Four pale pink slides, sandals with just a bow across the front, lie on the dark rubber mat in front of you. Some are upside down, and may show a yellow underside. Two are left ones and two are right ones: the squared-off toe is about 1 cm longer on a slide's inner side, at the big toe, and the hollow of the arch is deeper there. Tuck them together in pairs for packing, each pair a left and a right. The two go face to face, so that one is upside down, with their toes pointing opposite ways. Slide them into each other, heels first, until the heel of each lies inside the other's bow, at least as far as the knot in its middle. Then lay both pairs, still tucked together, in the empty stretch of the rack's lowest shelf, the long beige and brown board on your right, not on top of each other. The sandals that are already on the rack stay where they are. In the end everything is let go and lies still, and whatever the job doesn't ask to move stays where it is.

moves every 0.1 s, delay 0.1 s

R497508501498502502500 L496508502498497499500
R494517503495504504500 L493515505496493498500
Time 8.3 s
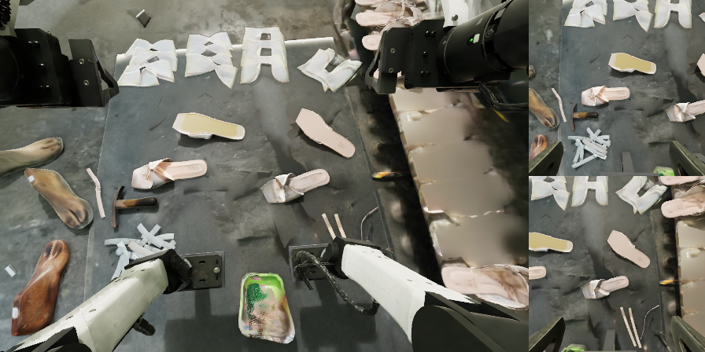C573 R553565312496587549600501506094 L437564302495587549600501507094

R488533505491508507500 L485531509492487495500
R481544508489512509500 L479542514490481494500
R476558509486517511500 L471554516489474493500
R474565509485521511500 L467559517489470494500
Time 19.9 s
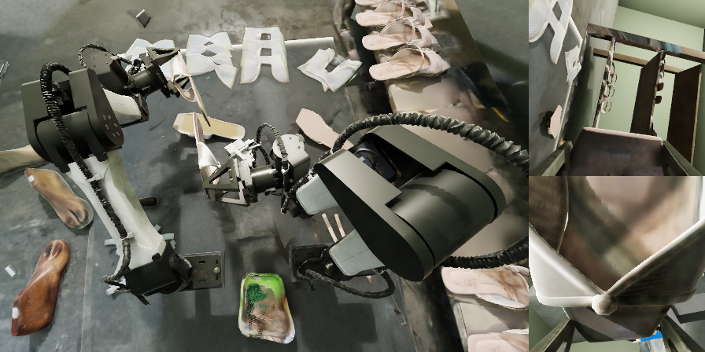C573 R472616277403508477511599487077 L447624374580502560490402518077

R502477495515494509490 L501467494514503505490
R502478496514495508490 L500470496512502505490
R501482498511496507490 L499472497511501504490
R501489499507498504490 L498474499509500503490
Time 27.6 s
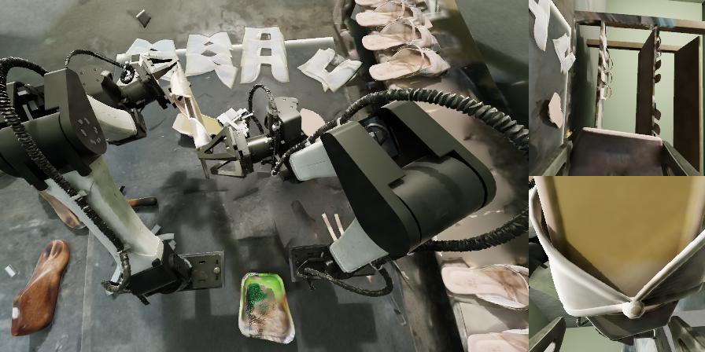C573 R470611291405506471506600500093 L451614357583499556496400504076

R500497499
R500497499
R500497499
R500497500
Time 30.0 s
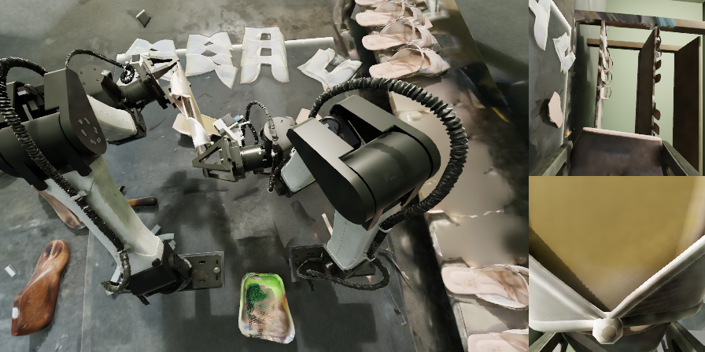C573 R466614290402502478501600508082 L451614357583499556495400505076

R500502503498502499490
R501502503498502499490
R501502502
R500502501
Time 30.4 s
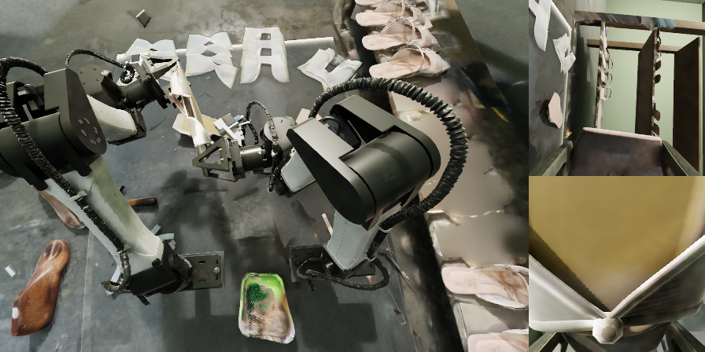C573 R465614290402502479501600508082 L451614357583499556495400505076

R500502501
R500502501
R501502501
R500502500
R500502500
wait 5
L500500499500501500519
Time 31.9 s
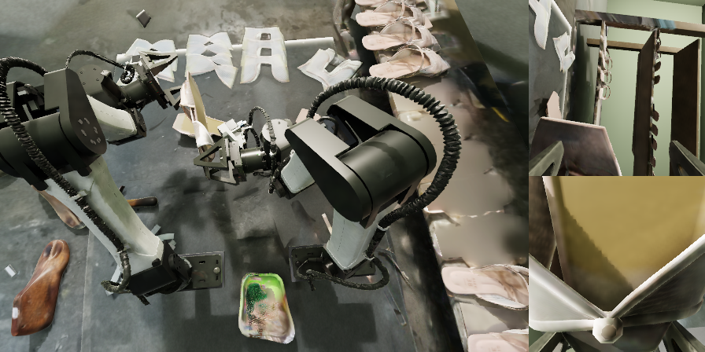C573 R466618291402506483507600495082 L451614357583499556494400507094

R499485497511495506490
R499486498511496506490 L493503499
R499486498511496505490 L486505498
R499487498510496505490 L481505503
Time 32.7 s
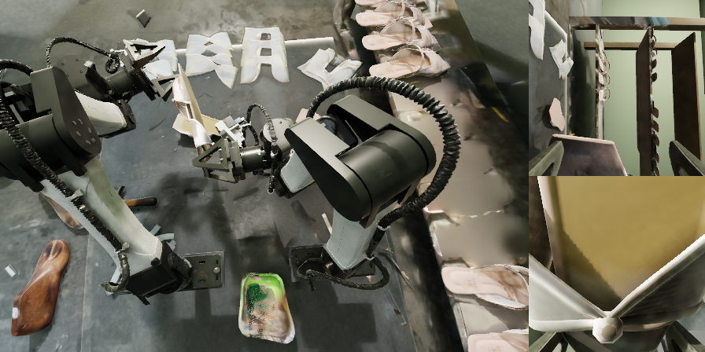C573 R465615290402503480502600505082 L444609361583497555499400497094

R511489512504506500490 L485526508491499496500
R521486521505511498490 L486529508489499495500
R529488526505515497490 L486530510488498494500
R540497531503520493490 L485536515482495491500
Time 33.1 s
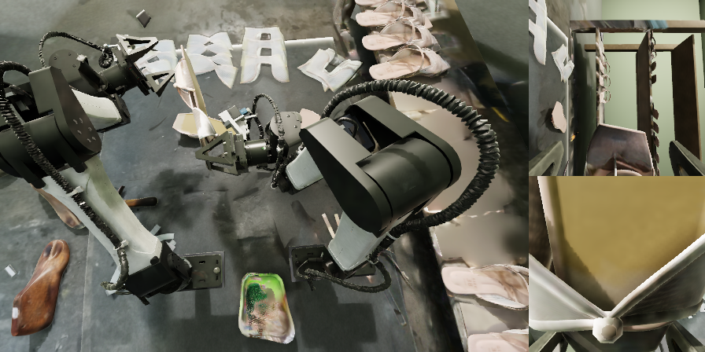C573 R470608297401502488500599516082 L440609364583498555498400498094

R548506533500524490490 L485541517477493489500
R556514535499528487490 L486545521472490487500
R561517535499530485490 L487549524468486487500
R564521533500532483490 L488554525466482488500
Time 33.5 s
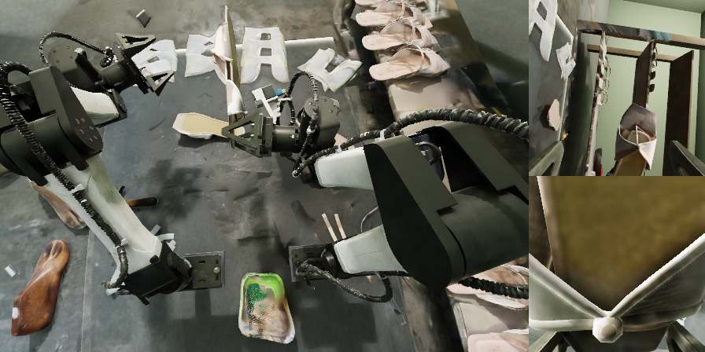C573 R487604309401507513510596526082 L437613369581501559490402515094

R567523530500533481490 L491557524464481490500
R569525524500533479490 L492558521464481494500
R570525520500532478490 L495558519465482497500
R572524515499532476490 L497558514466483500500
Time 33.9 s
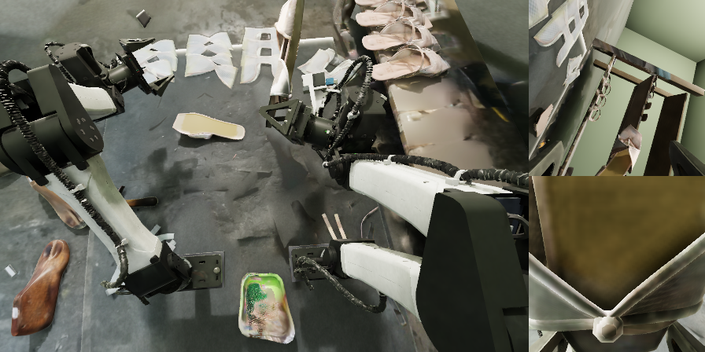C573 R509602320414518547535589530082 L433622375570514570477411540094

R573524512498531476490 L496557510467483503500
R575522508495531475490 L495556505467484506500
R576519505493531475490 L494554502468485508500
R578516500490531476490 L495551497469487510500
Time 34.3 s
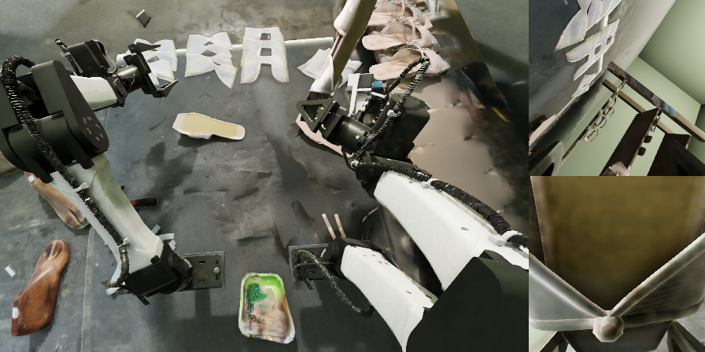C573 R532605324439532572562577518082 L432632379559535573473424559094

R579512497488531477490 L496551493470488512500
R579514489483532480490 L497550488470490514500
R578517483479533483490 L498549485470491516500
R576519474475534487490 L497547482470493518500
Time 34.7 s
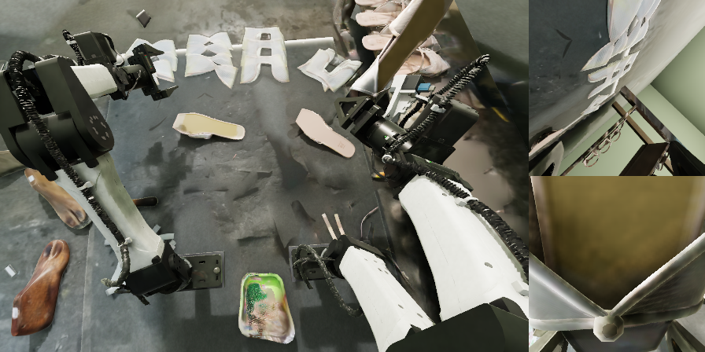C573 R553604325467545583577564496082 L430638379548554569474434570094

R574520467473534491490 L497547479470495519500
R571521458471535494490 L496548474470496520500
R568521451469535497490 L495552469469497520500
R563524444467535500490 L495556464468498521500
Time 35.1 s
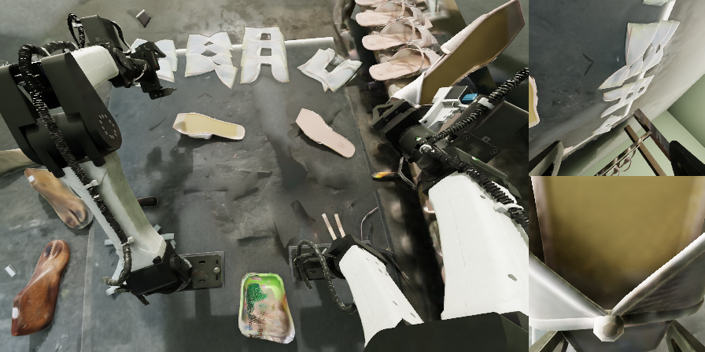C573 R579606316504565576574549455082 L429641378531576558481445582094

R558527438466535503490 L494558461468499521500
R550533431464535507490 L493556459468501522500
R544534424464535510490 L491552458468502522500
R537532420464534512490 L490549457469504522500
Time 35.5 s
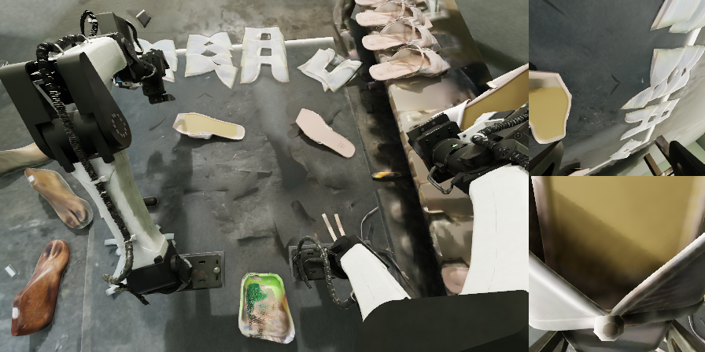C573 R598610301524581553554534423082 L427648373515590541489460591094

R533529417464534513490 L489547456469504522500
R528529417465532515490 L489548454469505522500
R524530418466531516490 L489548454469506521500
R523533431471525515490 L491549457471506517500
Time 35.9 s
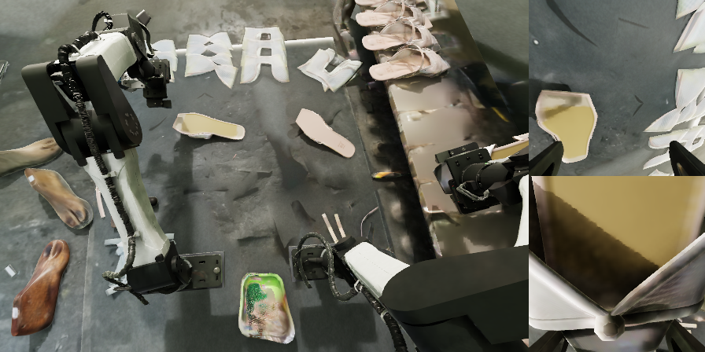C573 R611615284527592526530518406082 L425652368500596526497474596094

R522534445476519513490 L492547462474505514500
R515536463482513510490 L494540467479504510500
R510536475486508507490 L497532470483503507500
R504531482490505505490 L499526473485502505500
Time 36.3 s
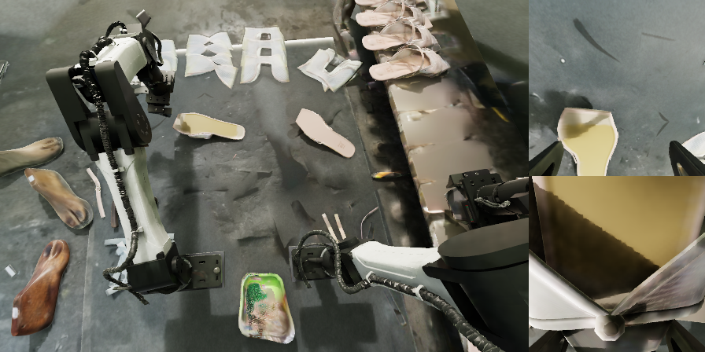C573 R620626271520598507514504401082 L423659364491599513502487599094

R502529485491505503490 L500524476487502504500
R497523483492505503490 L501524477487502504500
R492520483491505504490 L501524477488502503500
R488517481491505506490 L502522480489502503500
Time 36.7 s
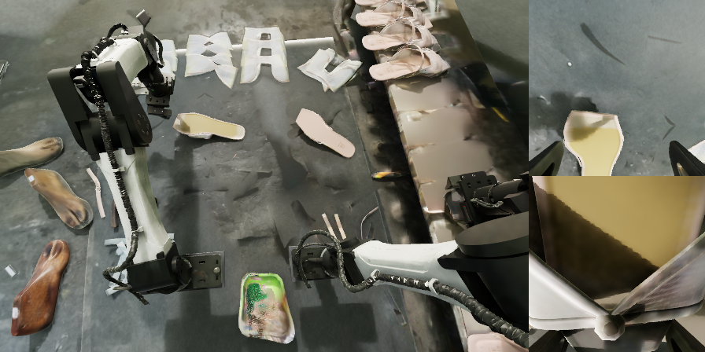C573 R623629272523597508514504401082 L422661361489599509503491600094

R488516481491506506490 L501515485492501502500
R487516481490506507490 L500507490495500501500
R486516481490506507490 L499502495
R487515482491505507490
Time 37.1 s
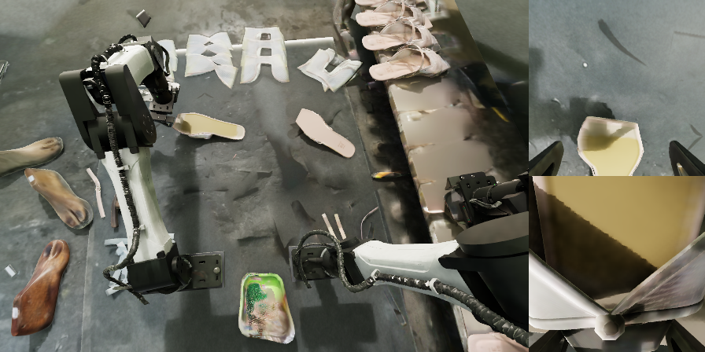C573 R624630271522597505514502401082 L423665357487599502505499600094

R487510485493504506490
R491505490496503504490
R494502494498502503490
R494502496499502502490
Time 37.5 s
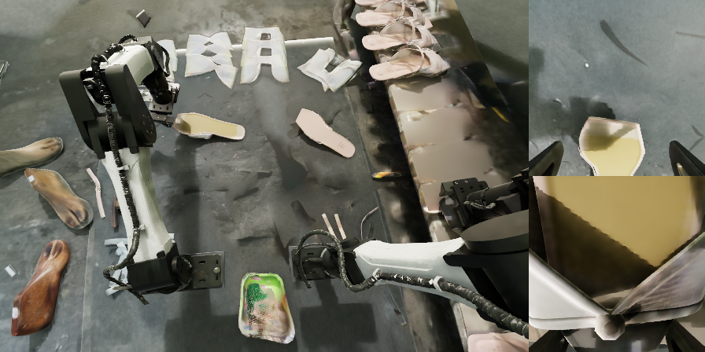C573 R622632269520598500511498401082 L423665357487599502505499600094

R495501497
R496501499
R498500500
hold
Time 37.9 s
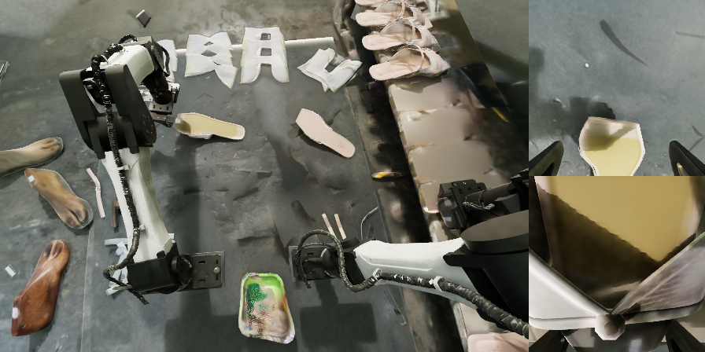C573 R621633268518598499510497401082 L423665357487599502505499600094

hold
hold
R500499501500499500514
R500499501500499500513
R500499501500499500512
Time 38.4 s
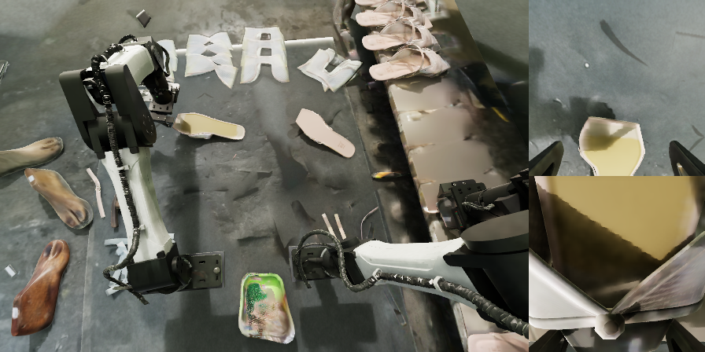C573 R621633268518598498510497401093 L423665357487599502505499600094

hold
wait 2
R492494500
R484489499
R470480497
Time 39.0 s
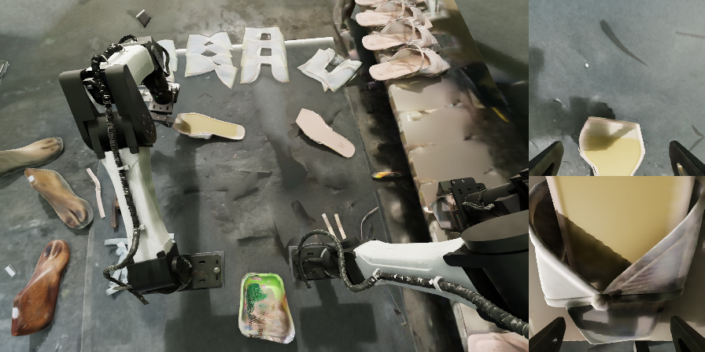C573 R620633267518598498510496401093 L423665357487599502505499600094

R459473496
R449478510502492505500
R442489523504485511500
R440507539506475519500
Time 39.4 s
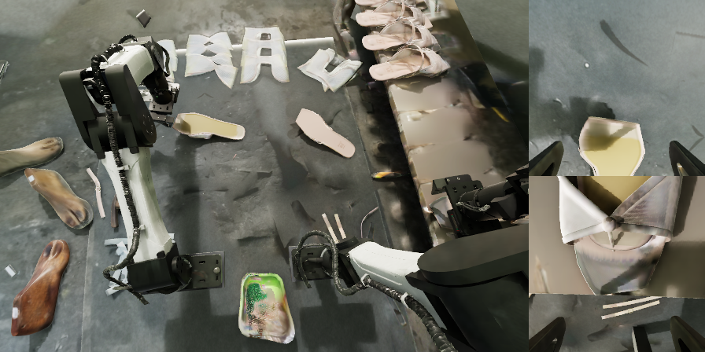C573 R610625268519598500514497401093 L423665357487599502505499600094

R437517549508468524500
R441521558511462525500
R443525562513458525500
R450523565515455521500
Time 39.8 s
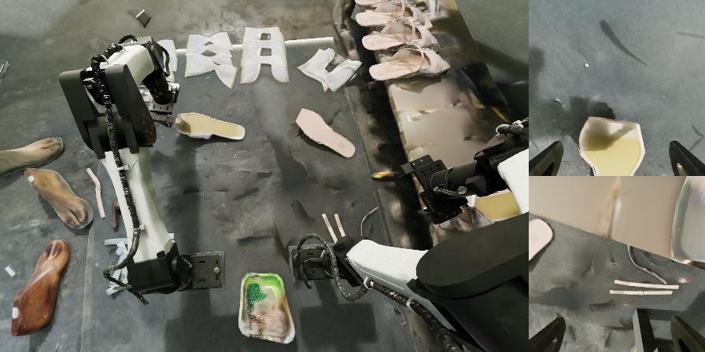C573 R591631283496600506548508413093 L423665357487599502505499600094

R457518570519454516500
R467515576524453509500
R472514580527452506500
R472516580528452504500
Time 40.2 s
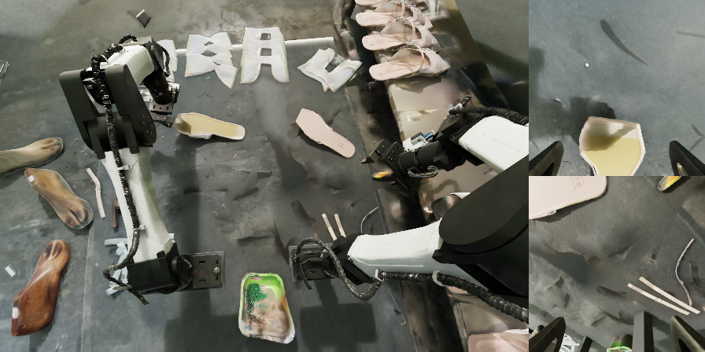C573 R579639300478597511579524444093 L423665357487599502505499600094

R470517580529452503500
R465518579530452502500
R461518577531452502500
R458518577533453502500
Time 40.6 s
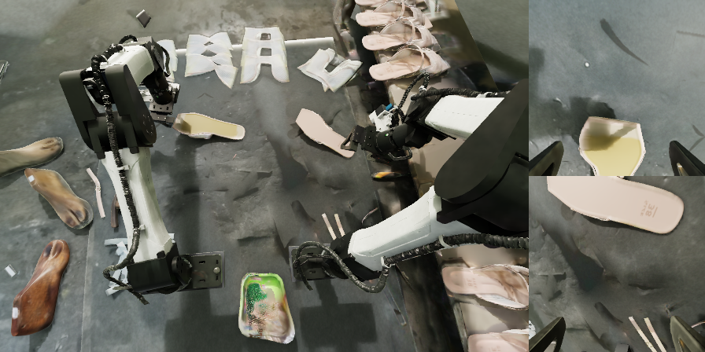C573 R569647320470594517594532491093 L423665357487599502505499600094

R456518576534453502500
R454516576535454501500
R452514577537455501500
R451510578539456499500
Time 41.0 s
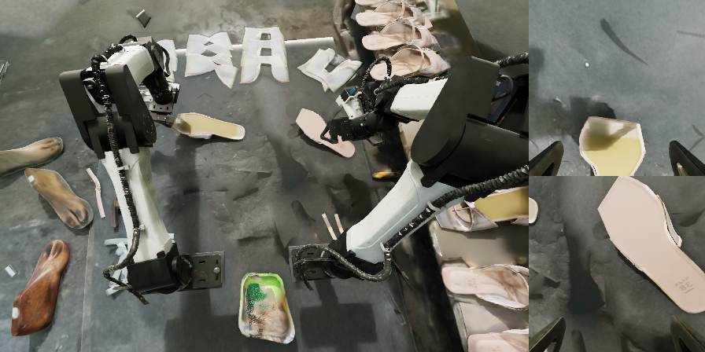C573 R559654336462590523590529534093 L423665357487599502505499600094

R450508577540457499500
R450508574540460498500
R450508570540461498500
R458511554532469500500
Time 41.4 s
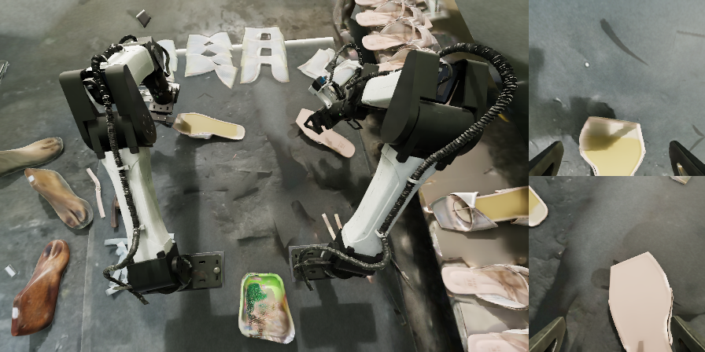C573 R544661359455582535566504575093 L423665357487599502505499600094

R467512541525476501500
R478506526517484503500
R484500518512489504500
R486495513510492505500
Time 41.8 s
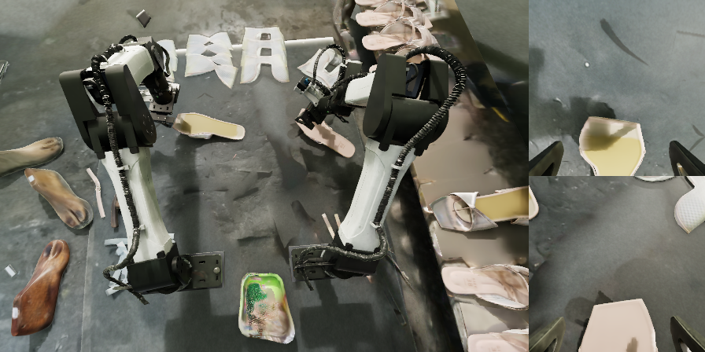C573 R540665367452579539554491584093 L423665357487599502505499600094

R486494511508493506500
R486496509507494506500
R486497508506494506500
R487497507505495505500
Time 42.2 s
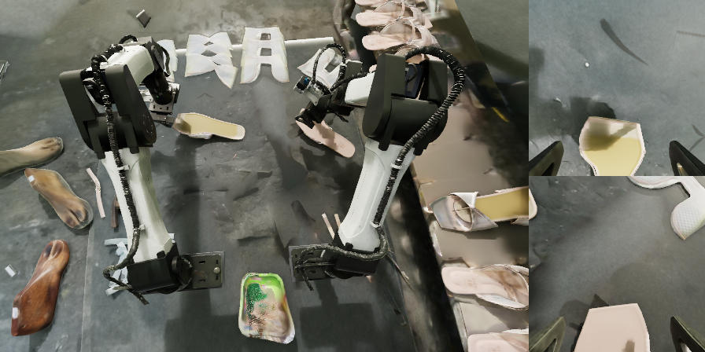C573 R539665368450576541552488585093 L423665357487599502505499600094

R490498504503496504500
R493498502502497503500
R497499501
hold
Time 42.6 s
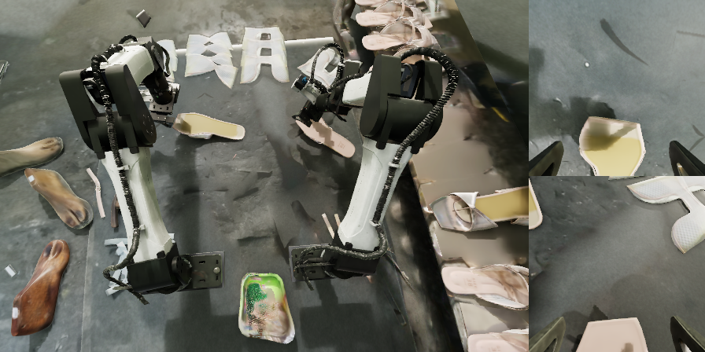C573 R536664370446573542549487586093 L423665357487599502505499600094

hold
R502501499
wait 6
R502511499498501500500 L501510500
R503522499496502500500 L503520499500501499500
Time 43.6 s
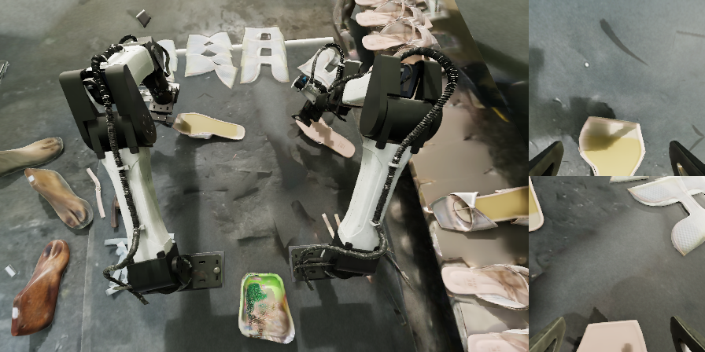C573 R536664370445573542549487586093 L423665357487599502505499600094

R505529498495502500500 L505527498499502499500
R507529497495502500500 L506531497497502499500
R506518498497502500500 L505529497497502499500
R509512500498503499500 L508529496496502499500
